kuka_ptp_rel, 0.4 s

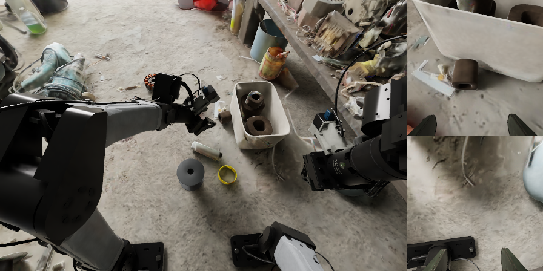R joints -26 59 65 -86 4 -24, 143 -274 193, 13 -14 -98, -5 -99 14, 52. L joints -19 109 62 -1 40 36, 394 -59 81, 27 -78 -57, -94 -33 0, 68. Camera 58 -2 550, 49 -6 -87, -7 -100 3

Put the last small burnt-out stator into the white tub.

R: GRIP(52.4)
L: PTP_REL {A1 -3.27, A2 10.36, A3 9.48, A4 0.86, A5 -2.84, A6 -1.43}
L: GRIP(68.0)
